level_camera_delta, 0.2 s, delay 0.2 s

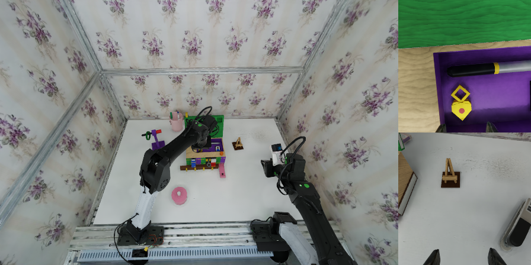R 336 704 403, -12 59 80, 99 0 16, 49. L 14 749 525, 3 94 34, 100 -4 2, 37. Camera 884, 0 77 64, 100 0 0

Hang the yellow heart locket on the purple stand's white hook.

R500500500500500500501 L498526502496499503501
